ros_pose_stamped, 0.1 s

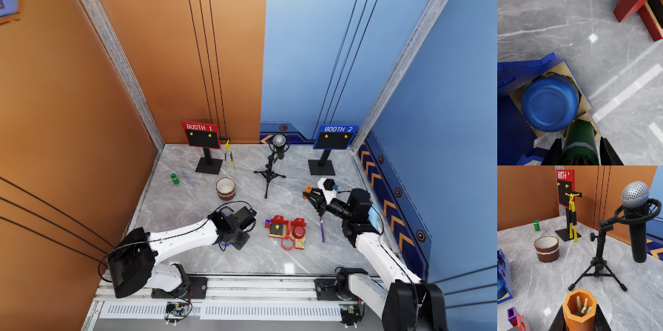R 300 -181 204, 64 75 -17, 76 -65 1, 21. L 176 86 60, 24 -18 -95, -65 -76 -2, 33. Camera -122 41 892, 63 1 -78, 1 -100 -1
right_pose: {position: {x: 0.3003, y: -0.1814, z: 0.2042}, orientation: {x: -0.695, y: -0.324, z: -0.584, w: 0.268}}
right_gripper: {position: 0.0213}
left_pose: {position: {x: 0.1757, y: 0.0855, z: 0.0597}, orientation: {x: 0.927, y: -0.343, z: 0.147, w: 0.043}}
left_gripper: {position: 0.0330}

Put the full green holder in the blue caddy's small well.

right_pose: {position: {x: 0.3003, y: -0.1814, z: 0.2043}, orientation: {x: -0.695, y: -0.324, z: -0.584, w: 0.268}}
right_gripper: {position: 0.0155}
left_pose: {position: {x: 0.1757, y: 0.0853, z: 0.0585}, orientation: {x: 0.927, y: -0.344, z: 0.146, w: 0.043}}
left_gripper: {position: 0.0428}
